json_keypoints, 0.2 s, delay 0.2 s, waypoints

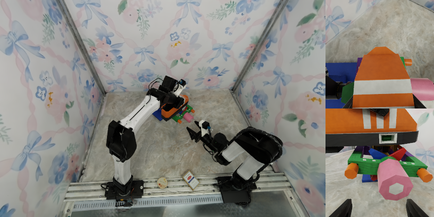R 300 -93 145, 81 59 -1, 59 -81 -1, 66. L 415 -10 257, 48 -54 -69, -74 -67 1, 58. Camera -123 113 859, 62 -3 -78, -5 -100 1
{"right": {"points": [202.6, -163.8, 146.1, 274.4, -58.4, 145.9, 325.0, -128.2, 145.1]}, "left": {"points": [357.0, 55.3, 339.6, 386.0, -36.0, 257.5, 443.7, 16.4, 256.6]}}

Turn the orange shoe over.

{"right": {"points": [202.7, -163.9, 147.6, 274.4, -58.6, 149.0, 325.0, -128.0, 148.3]}, "left": {"points": [352.5, 28.1, 336.1, 414.1, -35.8, 253.2, 434.6, -4.7, 252.9]}}
